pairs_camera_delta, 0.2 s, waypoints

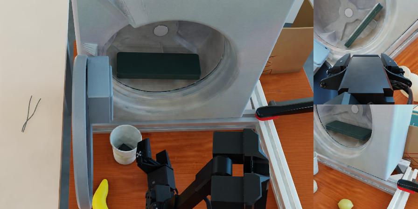R -8 95 819, -8 -75 65, 60 49 63, 56. Camera 842, 9 -58 -81

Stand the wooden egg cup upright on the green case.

position x=+1 y=+27 z=-10 rotation rx=+0.2 ry=+6.9 rz=-7.5 grip=-1
